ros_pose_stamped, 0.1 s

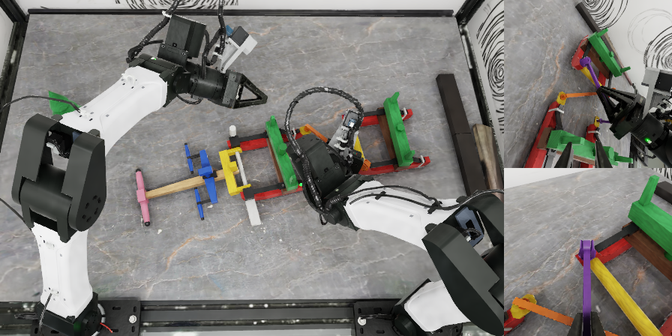R 349 -195 74, 78 -34 -53, -40 -92 -1, 7. L 414 -26 148, -3 -91 -42, -57 -33 75, 17. Camera -7 5 853, 36 -2 -93, -1 -100 2
right_pose: {position: {x: 0.3490, y: -0.1946, z: 0.0739}, orientation: {x: 0.855, y: -0.182, z: 0.476, w: 0.094}}
right_gripper: {position: 0.0065}
left_pose: {position: {x: 0.4136, y: -0.0255, z: 0.1478}, orientation: {x: 0.803, y: -0.260, z: 0.150, w: 0.515}}
left_gripper: {position: 0.0175}

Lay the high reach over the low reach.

right_pose: {position: {x: 0.3487, y: -0.1945, z: 0.0728}, orientation: {x: 0.852, y: -0.181, z: 0.482, w: 0.095}}
right_gripper: {position: 0.0000}
left_pose: {position: {x: 0.4137, y: -0.0255, z: 0.1476}, orientation: {x: 0.803, y: -0.259, z: 0.150, w: 0.515}}
left_gripper: {position: 0.0173}
